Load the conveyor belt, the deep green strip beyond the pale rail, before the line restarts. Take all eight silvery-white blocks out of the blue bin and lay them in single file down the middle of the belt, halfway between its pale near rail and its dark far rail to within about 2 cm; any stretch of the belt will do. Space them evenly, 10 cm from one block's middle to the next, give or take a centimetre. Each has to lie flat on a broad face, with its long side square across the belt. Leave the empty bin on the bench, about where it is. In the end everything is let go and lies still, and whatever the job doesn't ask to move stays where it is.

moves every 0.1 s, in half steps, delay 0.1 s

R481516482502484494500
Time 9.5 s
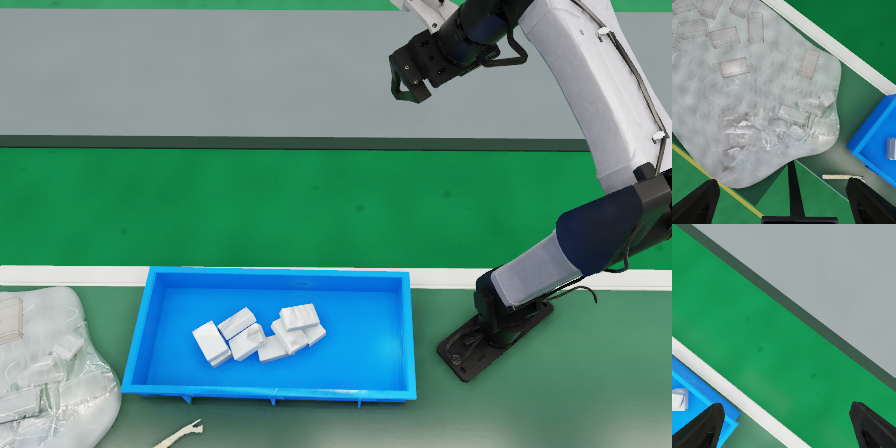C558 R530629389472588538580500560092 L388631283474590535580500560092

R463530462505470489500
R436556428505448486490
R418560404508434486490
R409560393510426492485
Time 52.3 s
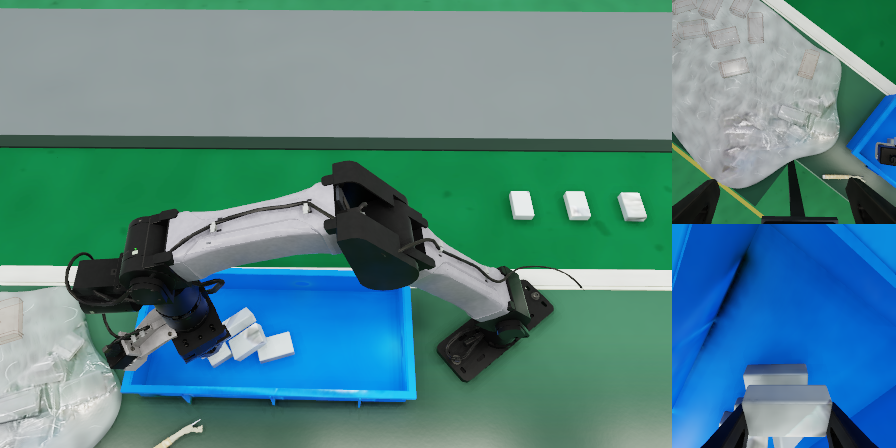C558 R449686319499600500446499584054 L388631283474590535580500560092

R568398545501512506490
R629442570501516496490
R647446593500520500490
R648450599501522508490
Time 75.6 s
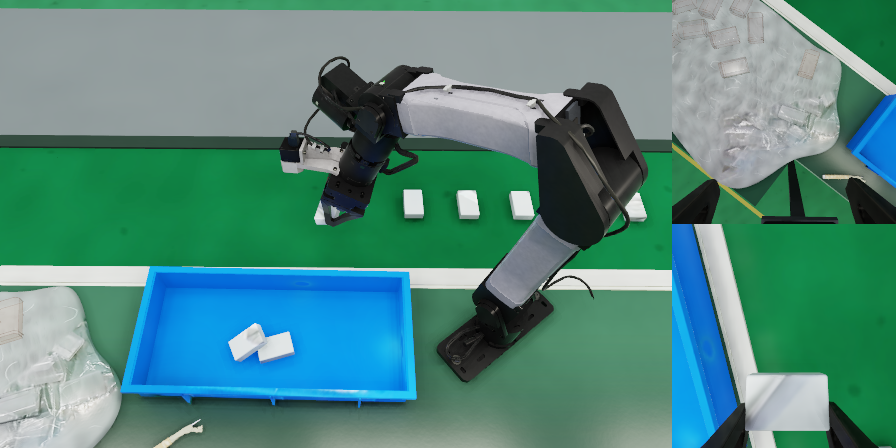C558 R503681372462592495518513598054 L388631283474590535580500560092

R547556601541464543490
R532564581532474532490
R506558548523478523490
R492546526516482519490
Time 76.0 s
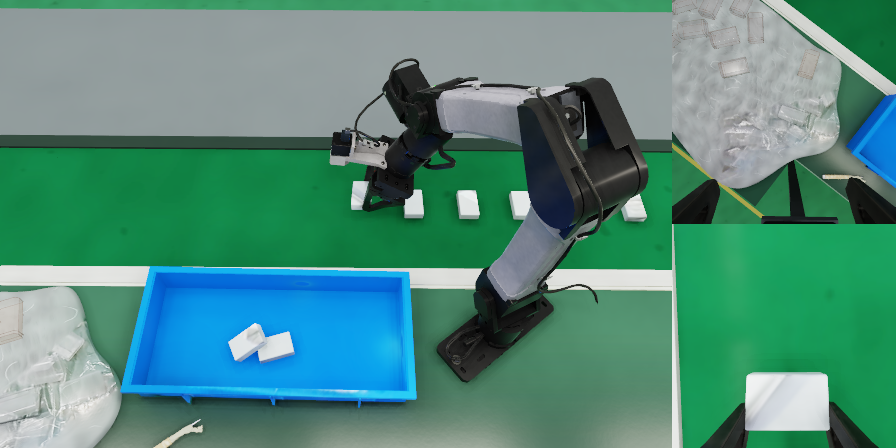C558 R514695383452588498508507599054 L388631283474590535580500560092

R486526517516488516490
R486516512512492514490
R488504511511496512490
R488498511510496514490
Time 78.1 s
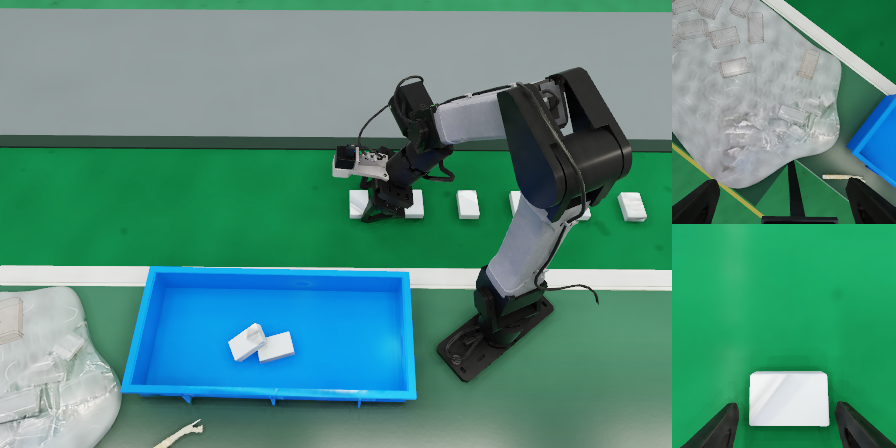C558 R513699384446584499502502600071 L388631283474590535580500560092

hold
R509468501
R519438501
R514412466495502482500
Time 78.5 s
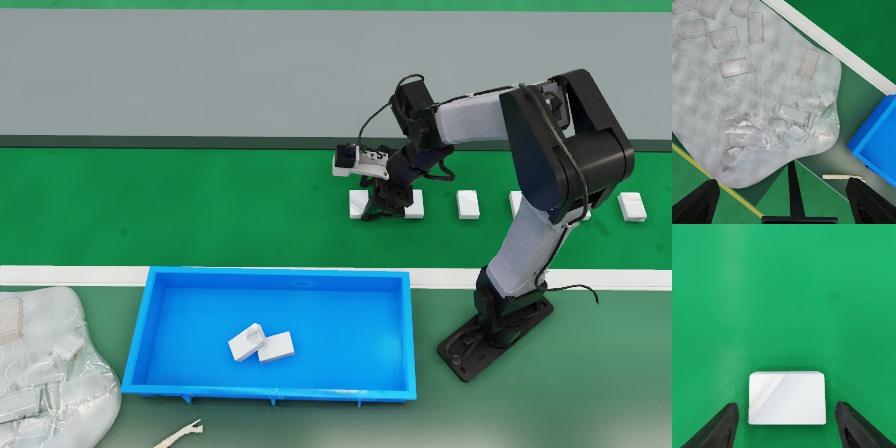C558 R513696385445584501502500600071 L388631283474590535580500560092

R509402431490504466500
R475410400493496458491
R450424382495492458491
R438456376497488459491
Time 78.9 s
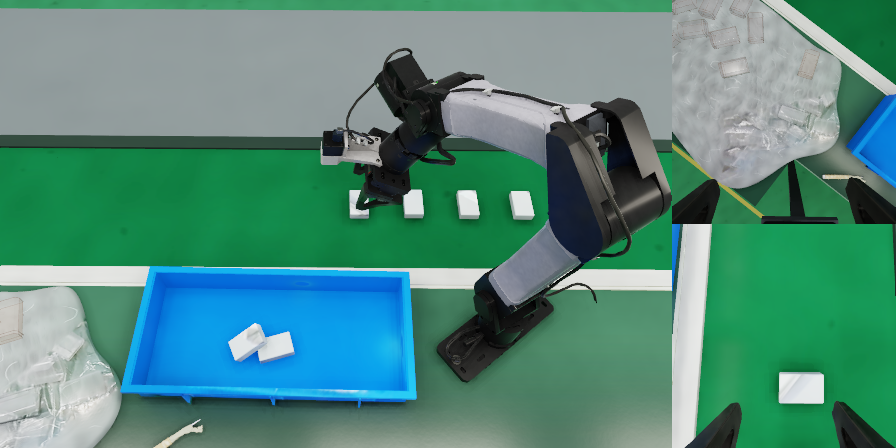C558 R505678374453588501494495600063 L388631283474590535580500560092

R438476376500490458495
R439494374501488457493
R437502378502488455495
R435514384502486452500
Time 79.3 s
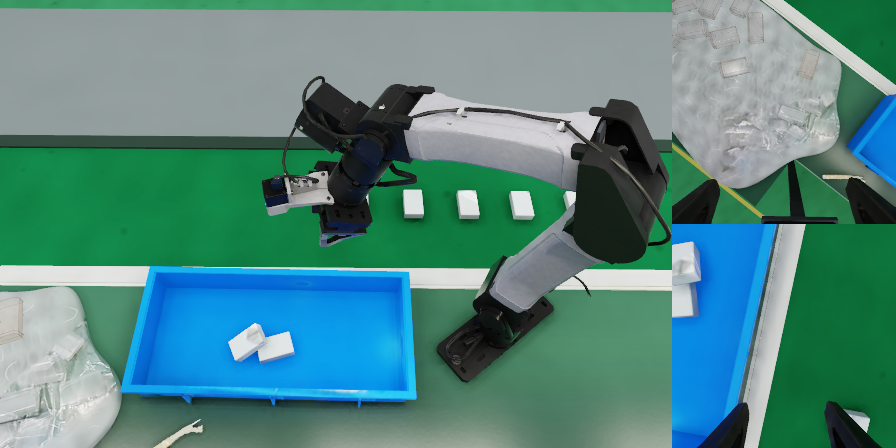C558 R490673350466594495476497597054 L388631283474590535580500560092

R436518385502486452500
R421512389505484462500
R406508390506482470500
R415522412508488479500
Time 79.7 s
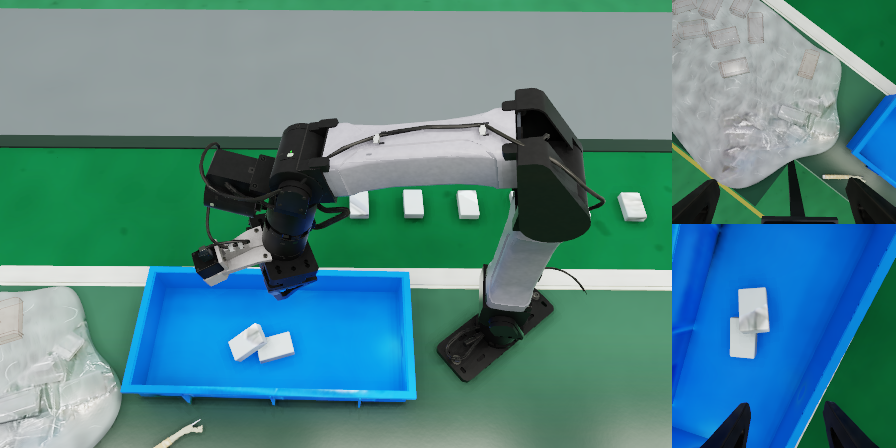C558 R473673328481598490461501592054 L388631283474590535580500560092

R433538431508492481500
R482554466509498480500
R505558489509502480500
R513544502509504484500
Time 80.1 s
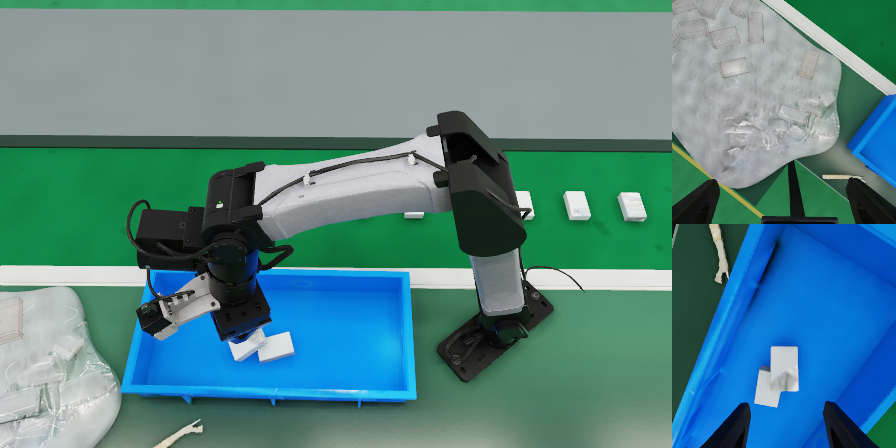C558 R464677318485598489456503590054 L388631283474590535580500560092

R514538508509504484500
R513536506508502486500
R513536506508500486500
R511536505508500486500
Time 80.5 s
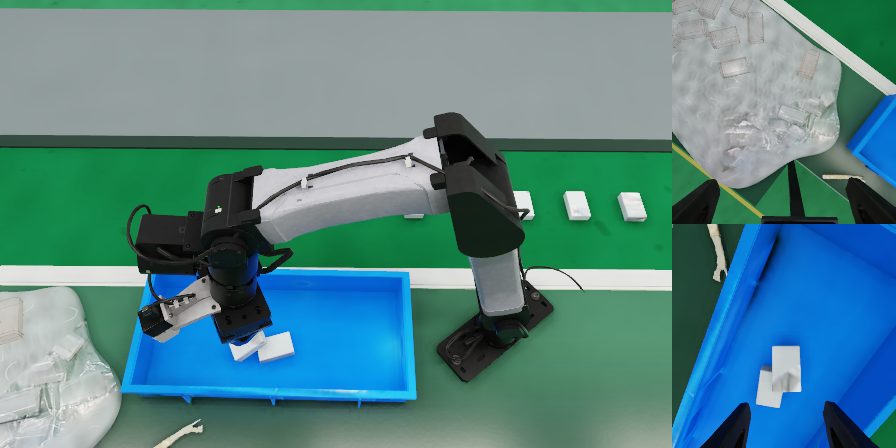C558 R464677318485598490457503590054 L388631283474590535580500560092

R513536506508500486500
R511530505506500487500
R509518504506500492500
R508506503
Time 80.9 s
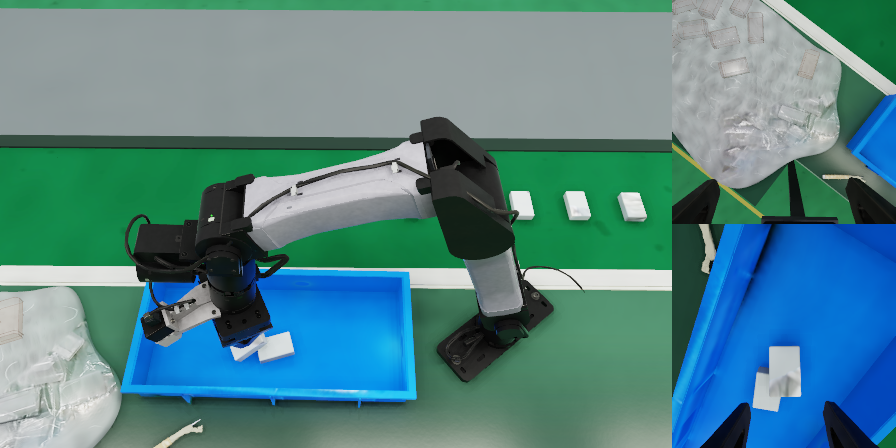C558 R465682319490599493457502590054 L388631283474590535580500560092

R506502502
R507500500
R506500499
R506500499
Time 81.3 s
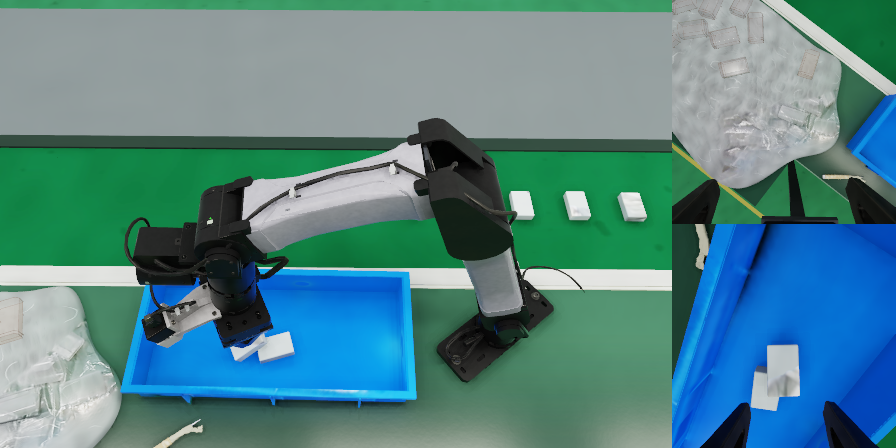C558 R465682319490599494457502590054 L388631283474590535580500560092

hold
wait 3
R501520498499500494500
R503540500499500487500
R506558499500500483500
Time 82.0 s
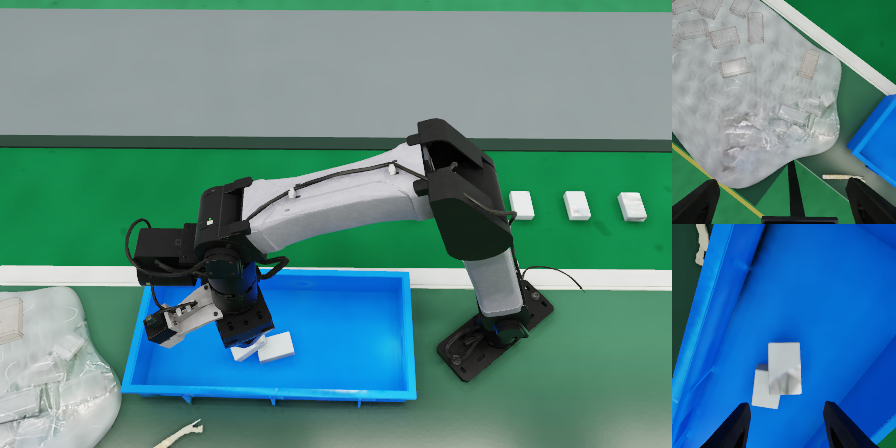C558 R466683319493600494457503590054 L388631283474590535580500560092

R507566500499500480500
R507550500499500484500
R504536501498500489500
R503522500499500494500
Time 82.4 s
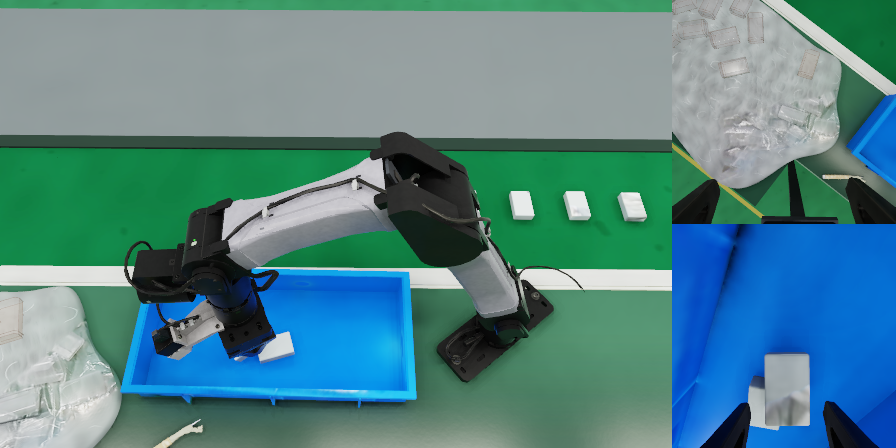C558 R468693319503600494458507590054 L388631283474590535580500560092

R502514501
R500508500
R497506500
R494504501
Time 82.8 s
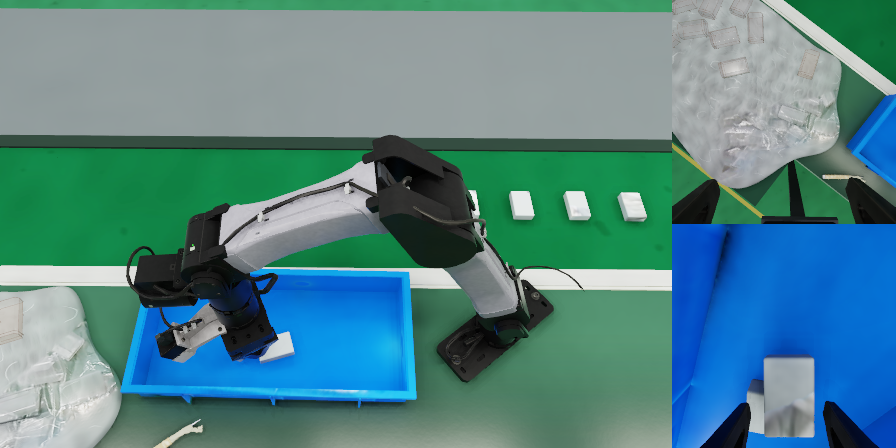C558 R468694319505600494458507590054 L388631283474590535580500560092

R494504501
R494504501
R494504501
R494504501
R494502501
R494500501
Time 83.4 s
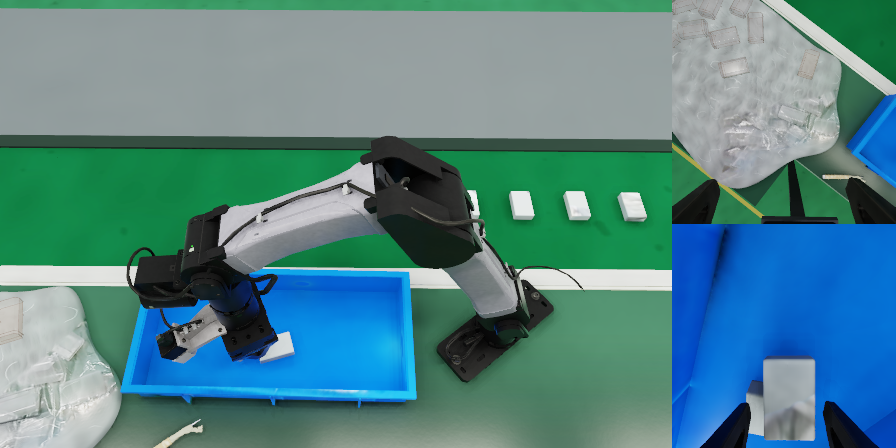C558 R469695319506600494458508590054 L388631283474590535580500560092

R494500501
R494500501
R496500499
hold
hold
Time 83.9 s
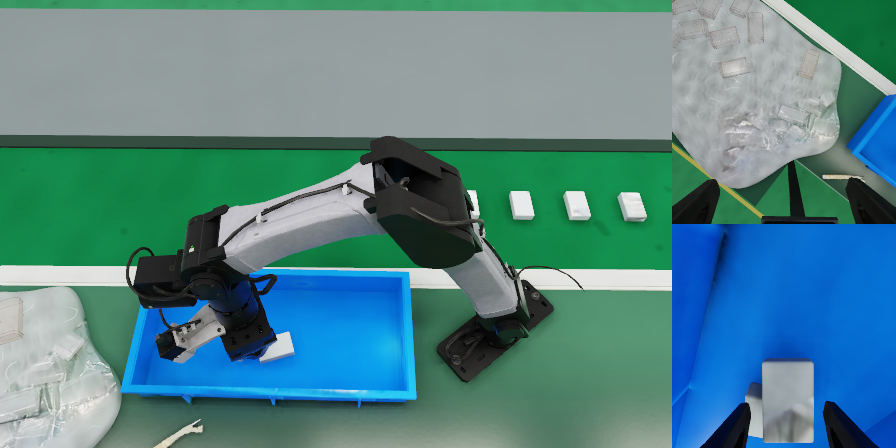C558 R468695319505600494458507590054 L388631283474590535580500560092

hold
hold
R501498498500500497470
R500498500500500497470
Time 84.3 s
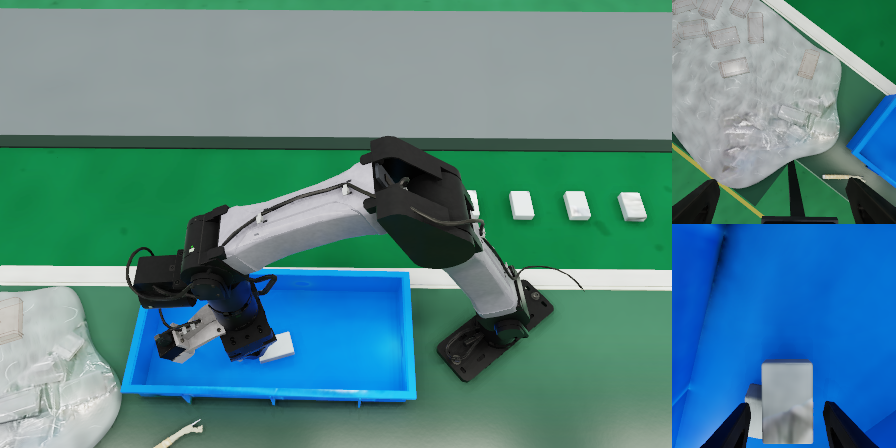C558 R468695319505600494458507590040 L388631283474590535580500560092

R500498500500500497485
R500498500501500498491
R501498498501500498491
R500498500501500498491
R500474500
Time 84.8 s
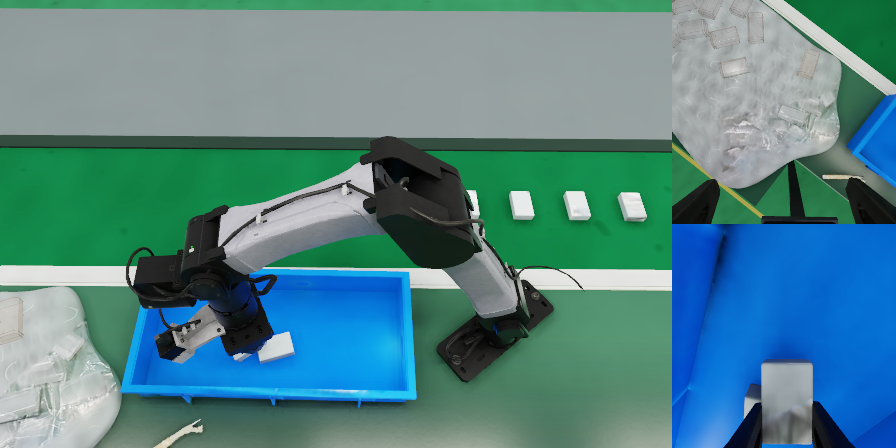C558 R468695319505600494458507590034 L388631283474590535580500560092

R500448500
R503400502
R508362503
R518374530510536500490
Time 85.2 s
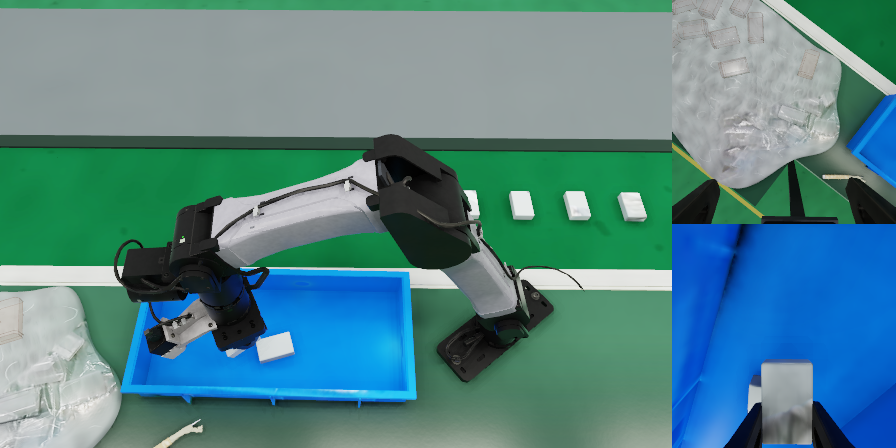C558 R464685319503600494458507590034 L388631283474590535580500560092

R532404556521574498490
R551448584525594496490
R551458609529602501490
R545460621530602509490
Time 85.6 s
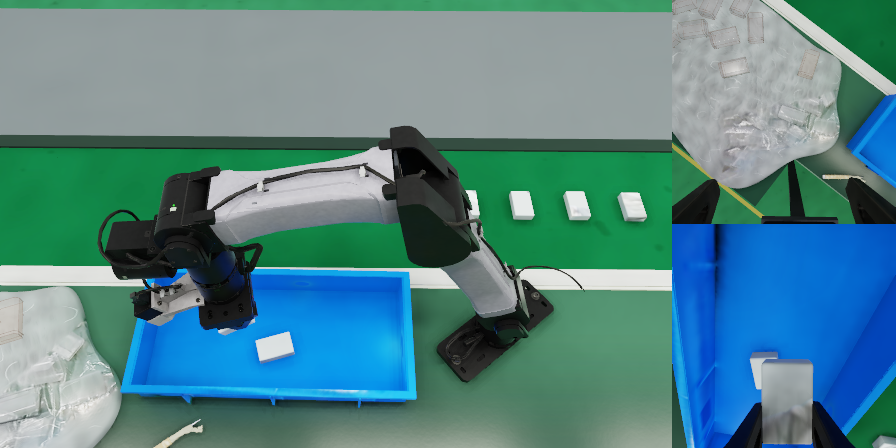C558 R467678327505600500491500600034 L388631283474590535580500560092

R546464620532602513490
R541468616533600518490
R535472614534598524490
R525470618534598531490
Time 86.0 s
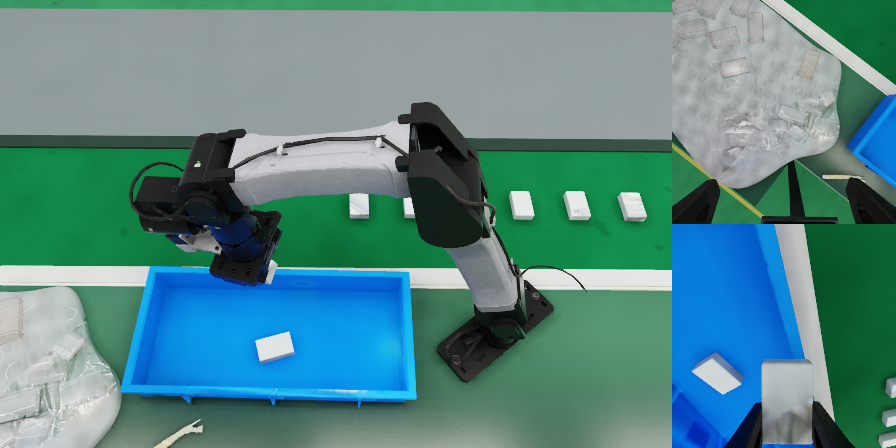C558 R474678343509599511538487592034 L388631283474590535580500560092

R517470622535598537490
R510470622538598544490
R507474622538598546490
R505486618539596549490
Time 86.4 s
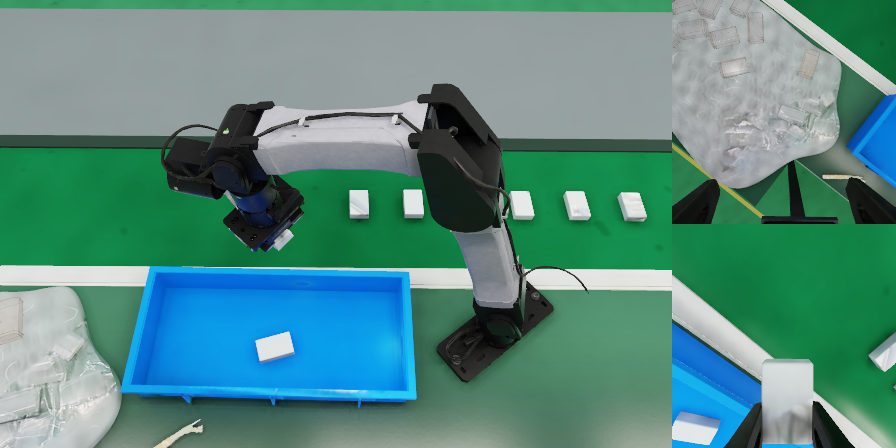C558 R478679360507598520576482562034 L388631283474590535580500560092

R504496617539596552490
R505508611538588551490
R503512607538582551490
R510522595533566543490
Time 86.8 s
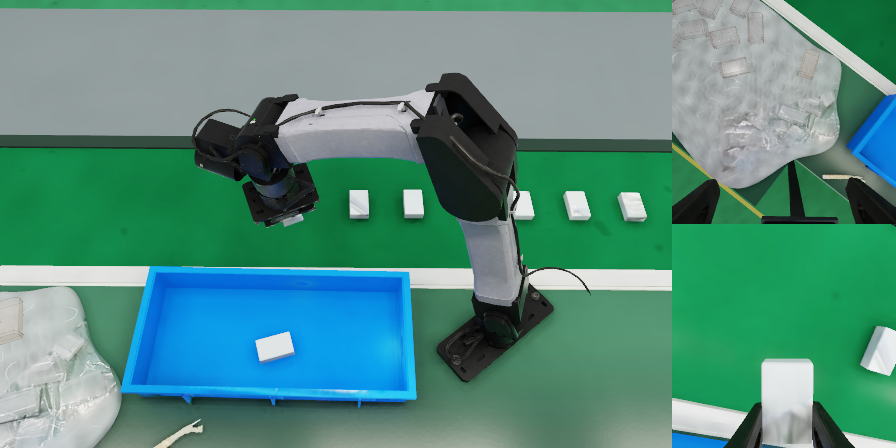C558 R483688373506595529597488522034 L388631283474590535580500560092

R513532587530552533490
R510530566524534524490
R504528549522522518490
R500522534516512511490
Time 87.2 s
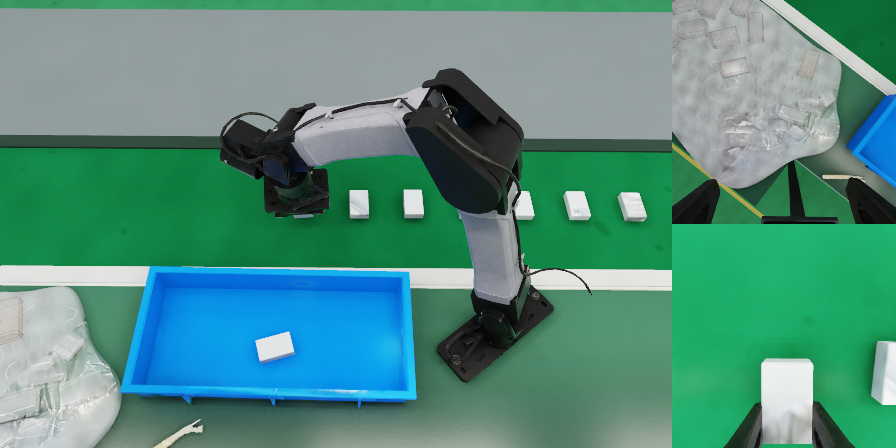C558 R486696381504594534600495502034 L388631283474590535580500560092

R503520524514508508490
R504510522514508505490
R504502522512508504490
R501494523512508504490
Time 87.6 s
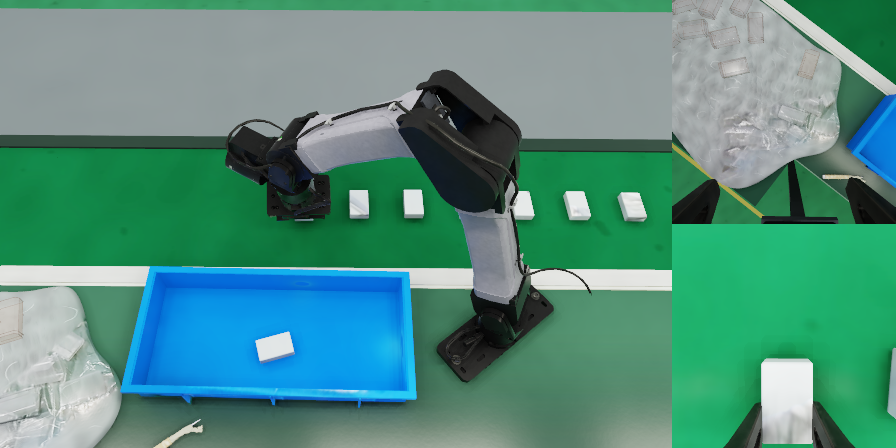C558 R486699381503594535600496501034 L388631283474590535580500560092

R502492521512506504490
R502490521514506505490
R502490521514506505490
R505492518512506504490
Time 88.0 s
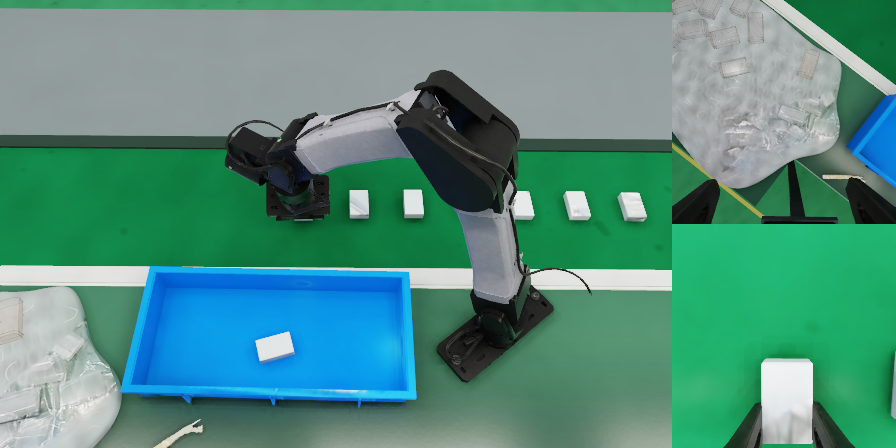C558 R486700382503593537600497500034 L388631283474590535580500560092

R505490513508504503490
R501488508505502503490
R499488504
R497490500
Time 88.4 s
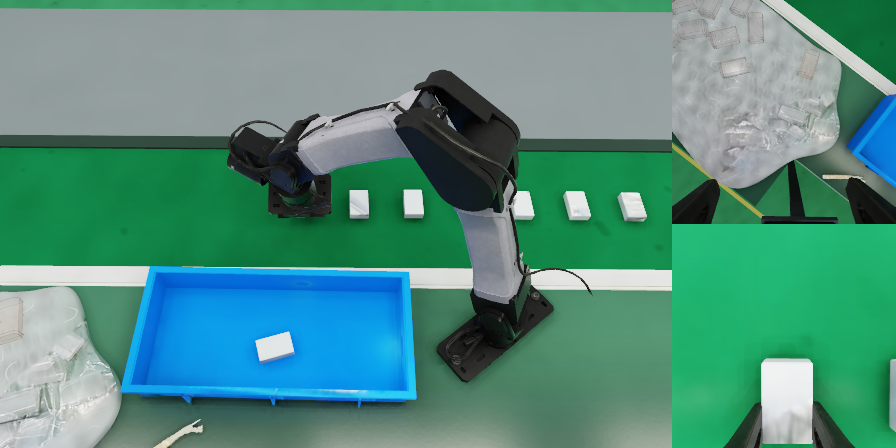C558 R487700384504592540600497498034 L388631283474590535580500560092

R498490499
R498490499
R498490499
R498492499
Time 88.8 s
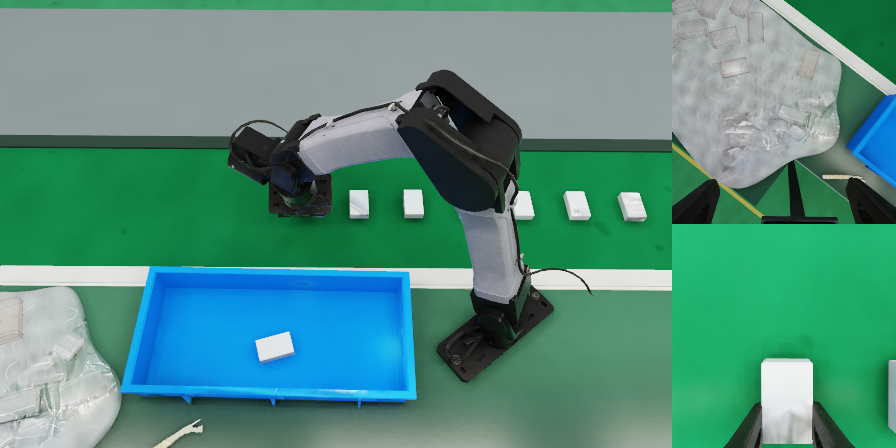C558 R487699384503592540600498498034 L388631283474590535580500560092

hold
hold
hold
hold
R498502499498500499518
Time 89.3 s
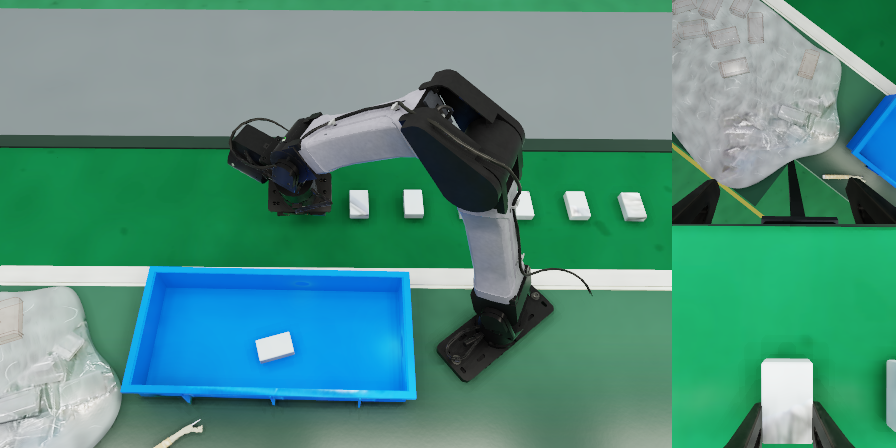C558 R487698384502591540600498498034 L388631283474590535580500560092

R500502497498500499518
R498502499498500499513
hold
hold
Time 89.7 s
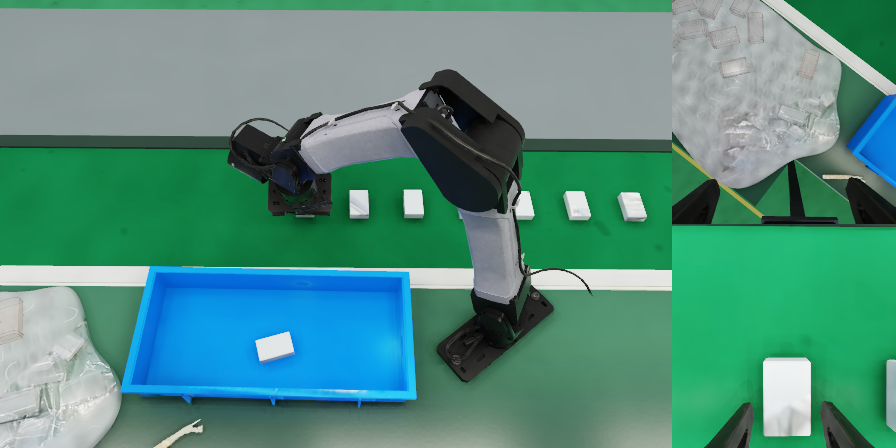C558 R487698384502591540600498498051 L388631283474590535580500560092

hold
R497470493
R496440488
R502406445488496499507
R511382408477494498507
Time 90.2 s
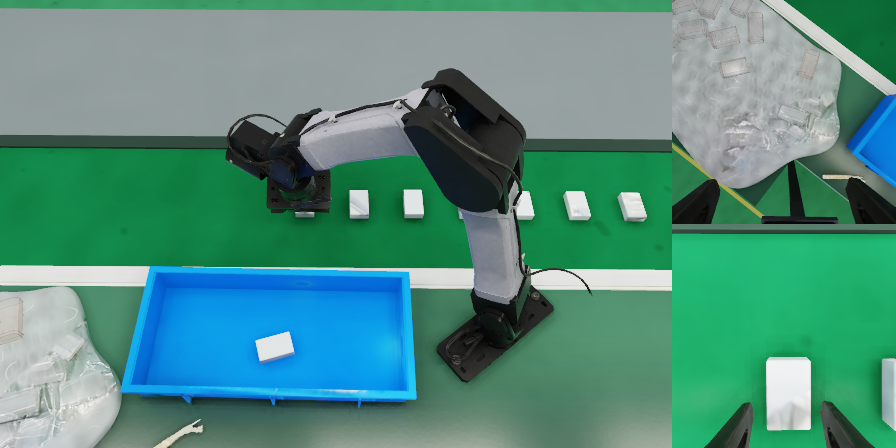C558 R486693384502591541600499497054 L388631283474590535580500560092

R496384370471488507511
R482400351471484514508
R479444334469482513510
R480476325469480510507
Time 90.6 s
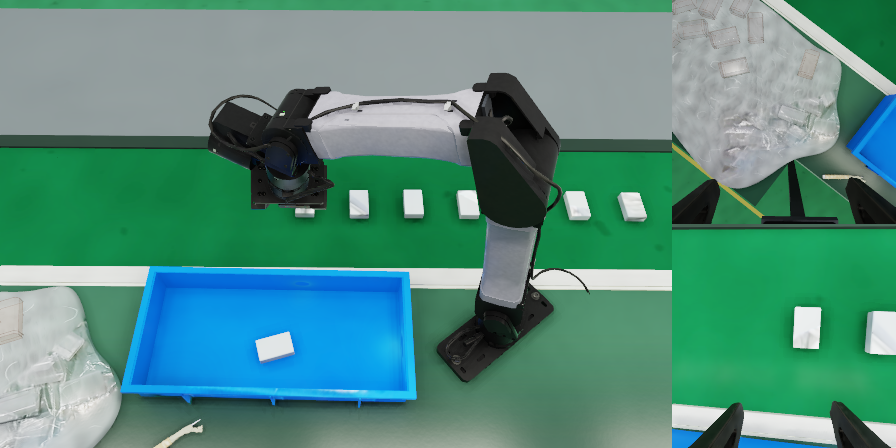C558 R481674366489594533599509506067 L388631283474590535580500560092

R481496321469480510510
R481504321470480511507
R485508326473480511500
R483510332475480512500
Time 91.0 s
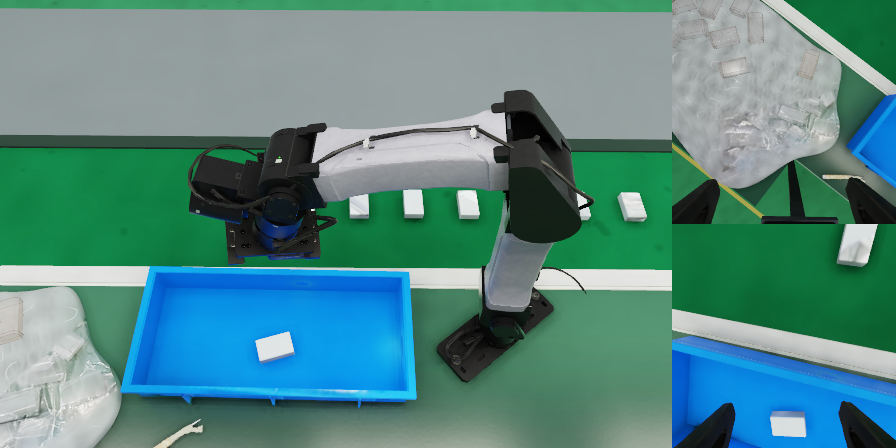C558 R475672338479596520597517519077 L388631283474590535580500560092

R485520360481484509500
R487530386485488507500
R496542429489494502500
R504552456492498497500
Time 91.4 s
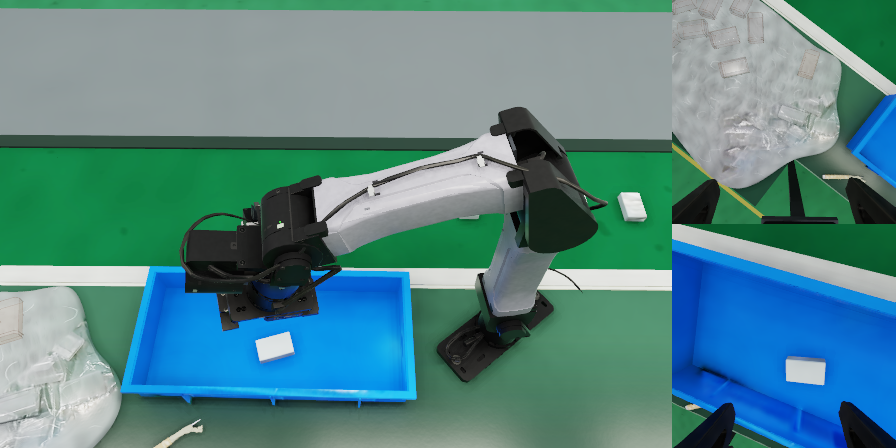C558 R474674320475596513594522526077 L388631283474590535580500560092

R504544476493500495500
R501534481495498497500
R498524482495498497500
R500524483495496497500
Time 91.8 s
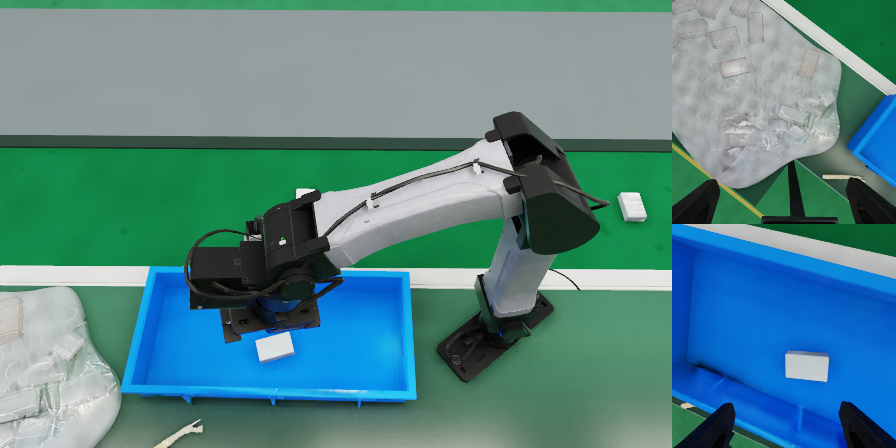C558 R474677319475596512594522525077 L388631283474590535580500560092

R503526482496496495500
R503526482496496495500
R503524485496496495500
R502518490
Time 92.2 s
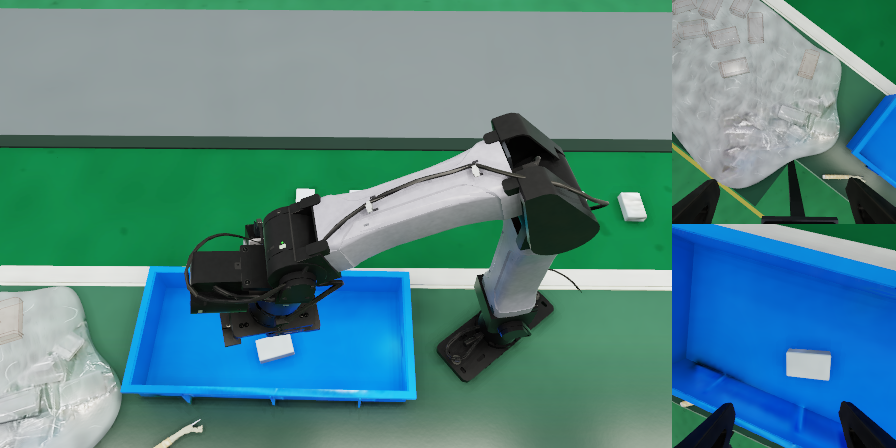C558 R474678318475596511594521526077 L388631283474590535580500560092

R501510496
R500504497
hold
hold
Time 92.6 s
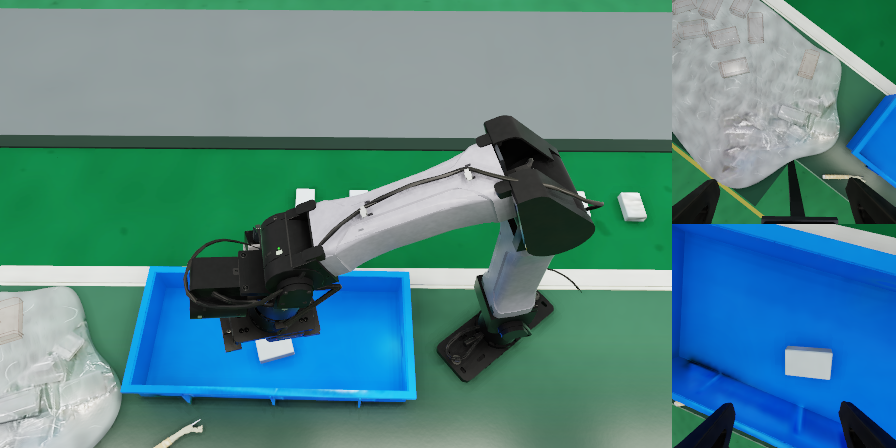C558 R474680317476597510594521526077 L388631283474590535580500560092

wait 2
R502522501502500494500
R503542500502500487500
R504564501504500481500
R507574500504500476500
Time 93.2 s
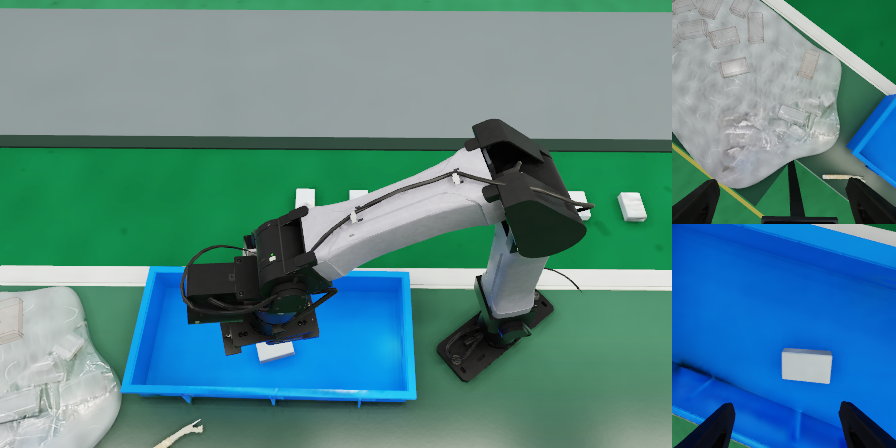C558 R475685317482598511595515526077 L388631283474590535580500560092

R509566501505500479500
R510558502504500481500
R510540502503500485500
R509532504502500490500
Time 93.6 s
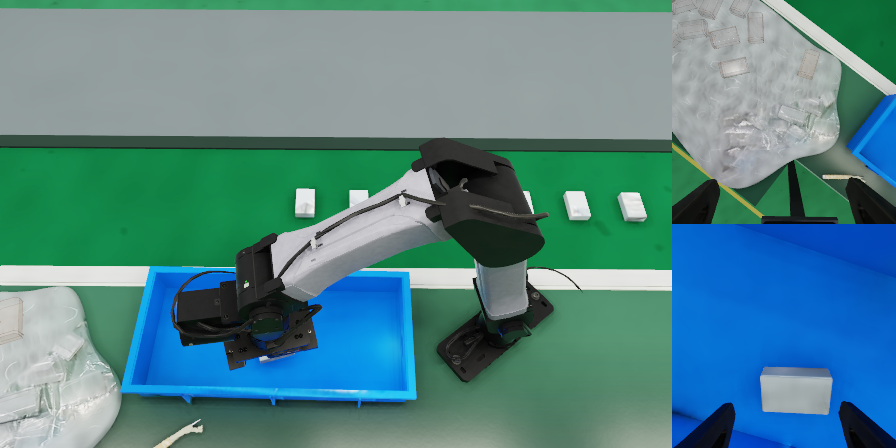C558 R476696317493599512596504527077 L388631283474590535580500560092

R508520503503500492500
R508514503502500494500
R506508502
R505504503
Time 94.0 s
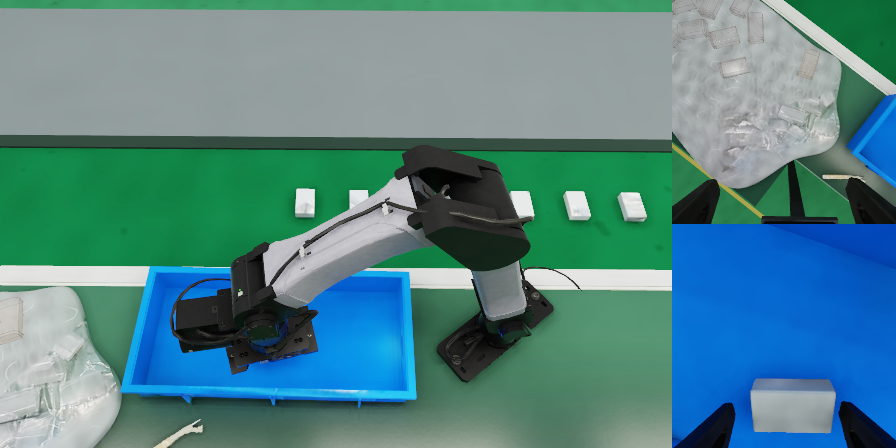C558 R476699317495599513596501527077 L388631283474590535580500560092

R505502503
R505502503
R505502503
R505502503
R505500503
R505500503
R505500503
R505498503
R505498503
R505498503
R505500503
R504500501501500498468
R503500502501500498468
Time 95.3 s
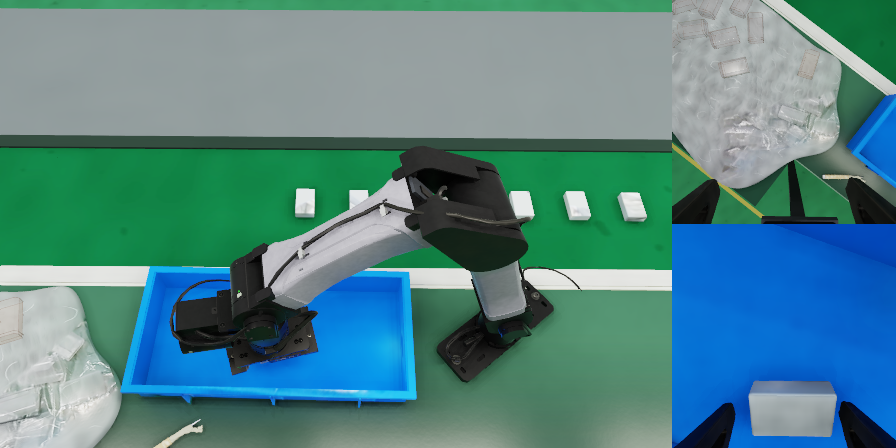C558 R476699317496599513596501527062 L388631283474590535580500560092

R503500502501500498483
R503500502501500498492
R503500502501500498491
R503500502501500498491
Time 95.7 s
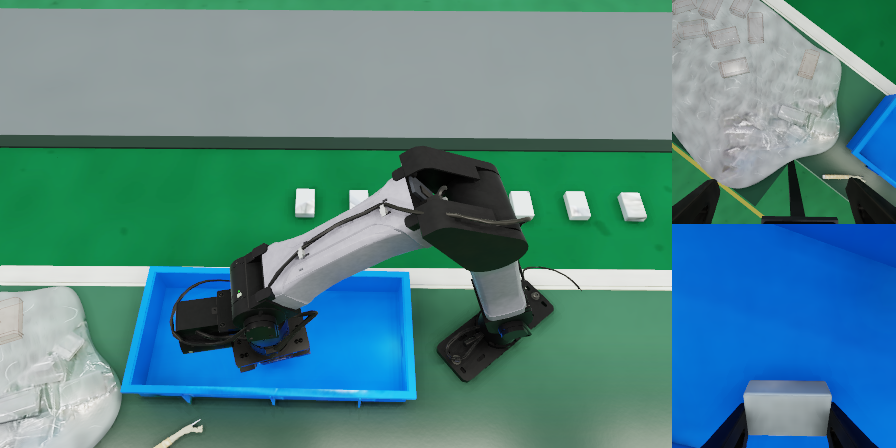C558 R476699317496599513596500527054 L388631283474590535580500560092

R503476502
R503454502
R500410507501494498490
R491370513500488503490
R477358550497450505490
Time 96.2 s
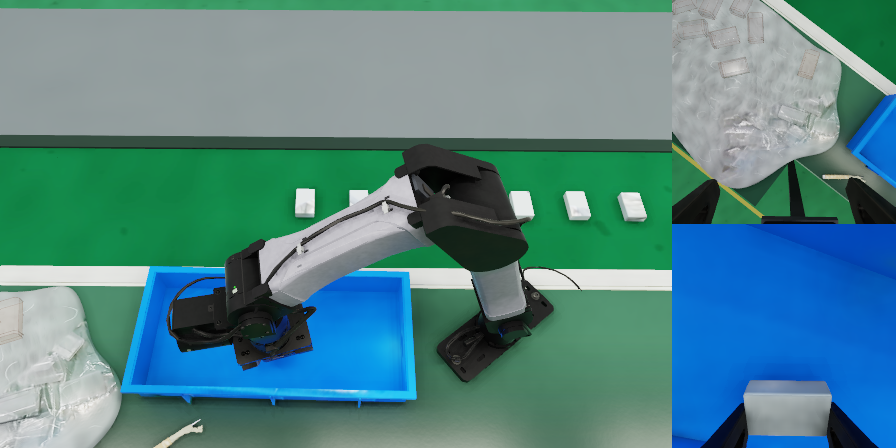C558 R477693317500599513596496528054 L388631283474590535580500560092

R477364589495414504490
R479402632494400501490
R477436648494396501490
R469462646495394504490
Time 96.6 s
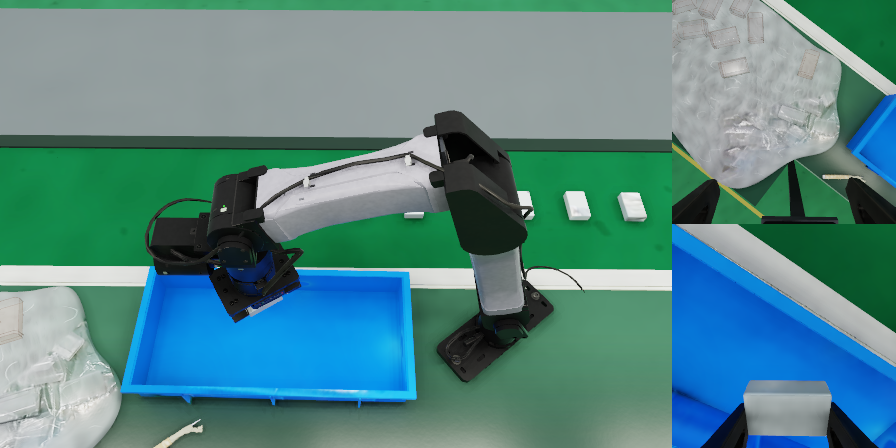C558 R473679337497599511581496559054 L388631283474590535580500560092

R454472643494390508490
R444502639496390509490
R444528636498390510490
R448552630499396512490
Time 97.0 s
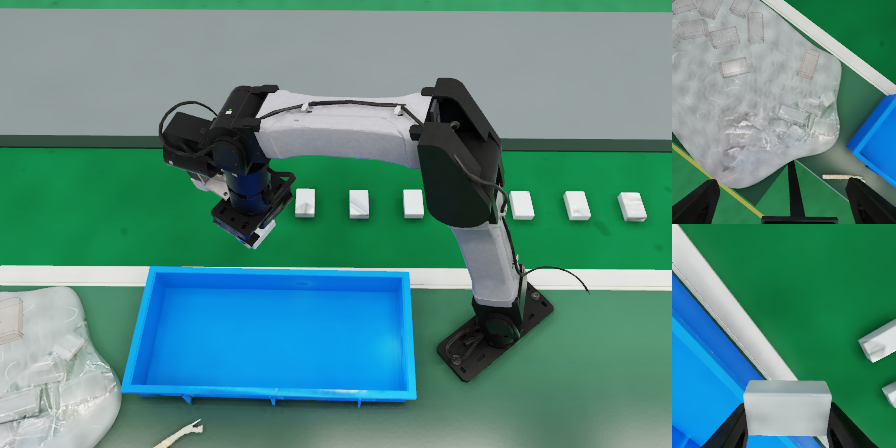C558 R470680362496600506547497588054 L388631283474590535580500560092

R440562631500402517490
R434560620501422523490
R429554609503442527490
R438542571504462525490
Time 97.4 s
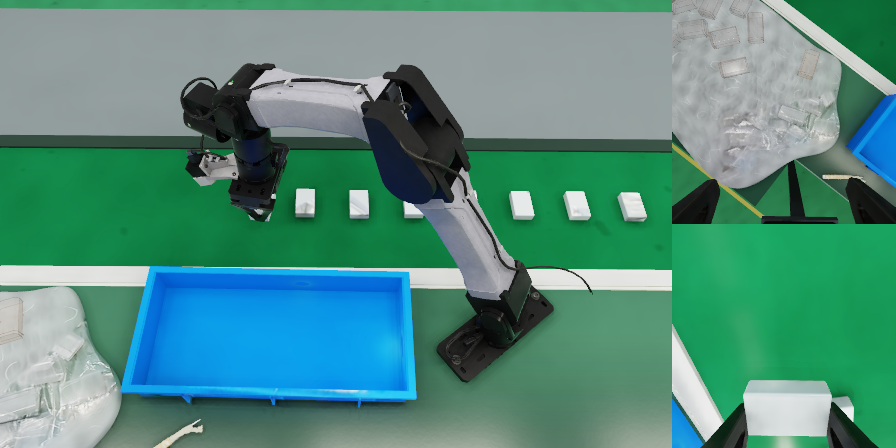C558 R468694381498600499513501599054 L388631283474590535580500560092

R444532542504476525490
R452518520504484522490
R456514514502490521490
R464514509502494518490
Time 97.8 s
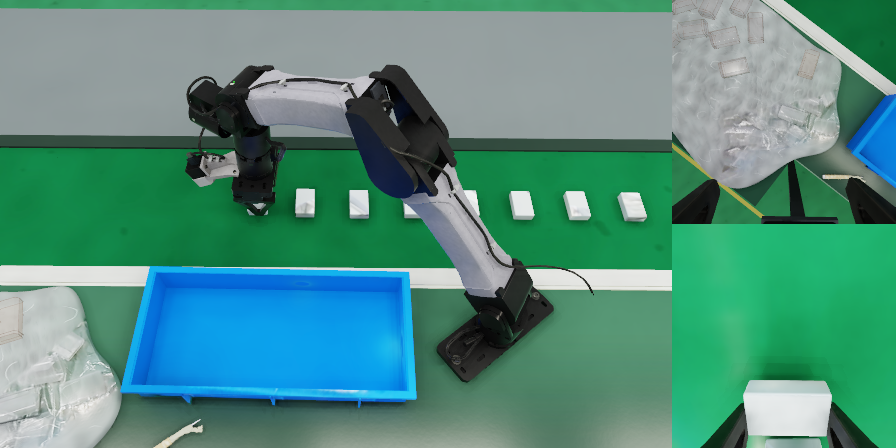C558 R466698385494600500504500600054 L388631283474590535580500560092

R468512507500496514490
R471508507500496514490
R468504507499496516490
R468500507500496517490
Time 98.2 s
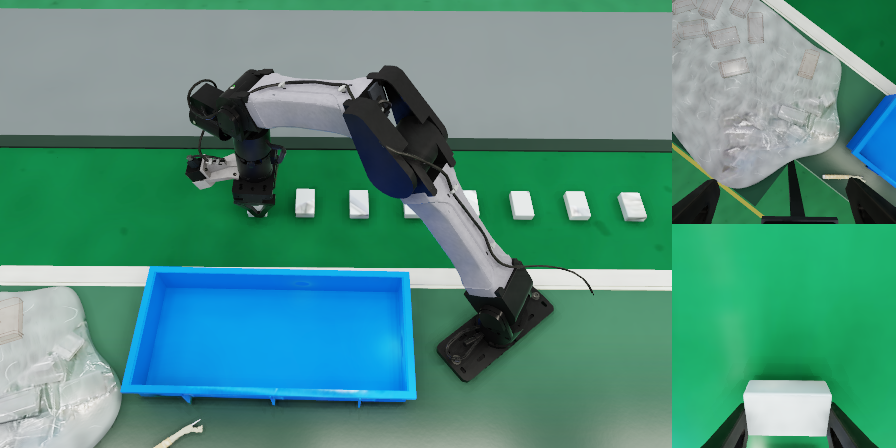C558 R466700385495600500503501600054 L388631283474590535580500560092

R468500507500496517490
R473500508501498513490
R481500506500500510490
R489500505
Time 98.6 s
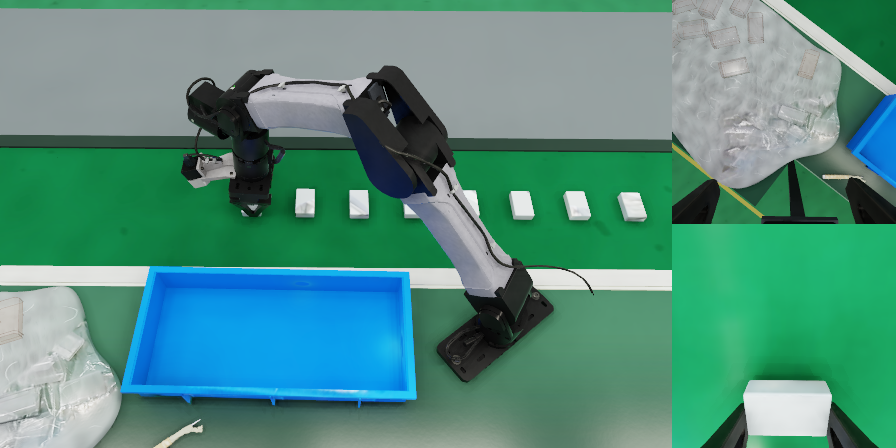C558 R463700385489599499502501600054 L388631283474590535580500560092

R495500504
hold
R503502502
R504502501
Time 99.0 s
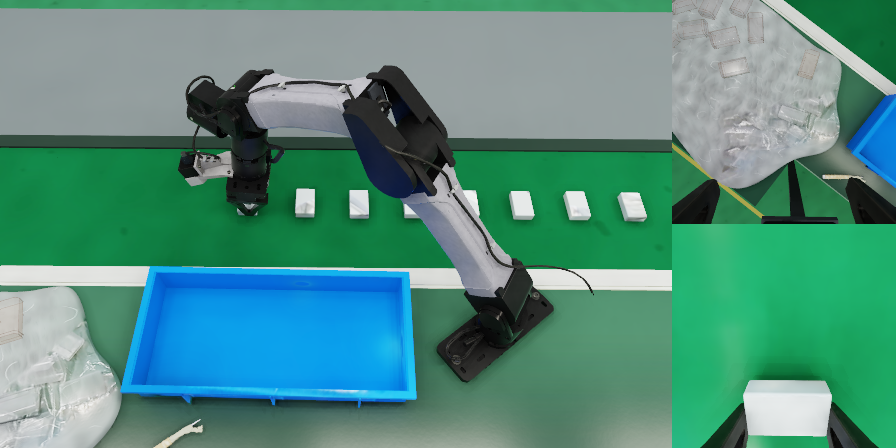C558 R462699386487599500502501600054 L388631283474590535580500560092

R504500501
R504500498
R504500498
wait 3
R503498500501500498519
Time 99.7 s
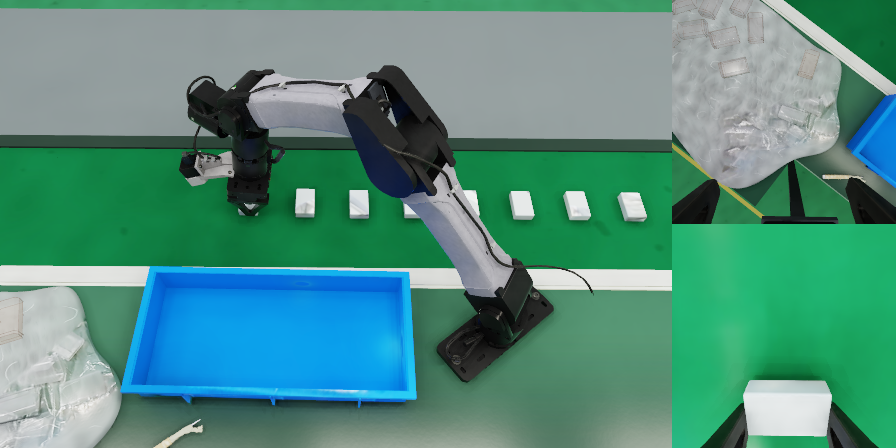C558 R462700386487599499502501600054 L388631283474590535580500560092

R502498501501500498519
R502500501501500498513
hold
hold
